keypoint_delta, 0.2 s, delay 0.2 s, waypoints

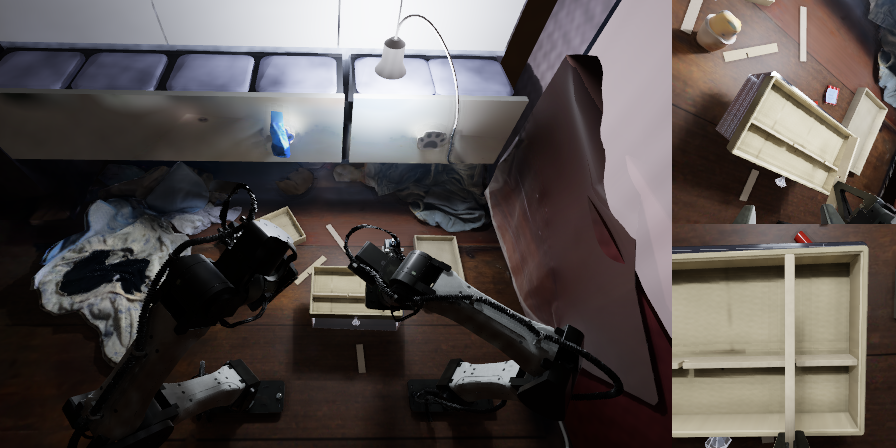R 127 750 314, -1 95 32, 100 2 -5, 3. L -87 605 298, 25 81 53, 73 -52 45, 32. Camera 943, 2 83 56, 100 -2 0

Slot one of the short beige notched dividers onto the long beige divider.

R497532511510501497502499499 L499500500504498503497503499
